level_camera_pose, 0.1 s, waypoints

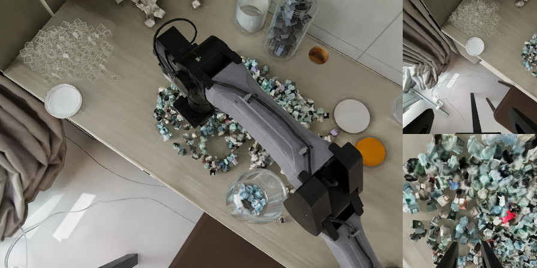R -1 691 228, 0 100 5, 73 -3 68, 29. L -354 465 114, 0 89 46, 100 -3 4, 92. Camera 760, -1 97 25, 100 1 0
R500673307500600505573497568029 L411616278500589546600497504092

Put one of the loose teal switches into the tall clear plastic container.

R498675305500600501570499571028
